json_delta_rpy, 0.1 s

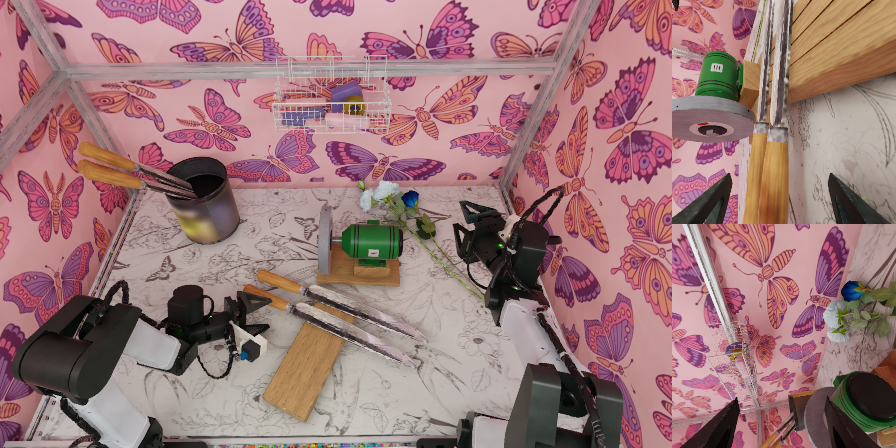R 409 -318 254, 94 28 -18, -19 1 -98, 61. L 287 111 60, 42 -83 -36, -44 16 -88, 72. Camera -119 -51 882, 63 0 -77, -1 -100 -1

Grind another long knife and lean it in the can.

{"left": {"position": {"x": -0.1, "y": -0.2, "z": 0.3}, "rotation": {"roll": 0.1, "pitch": -0.2, "yaw": -0.1}}}
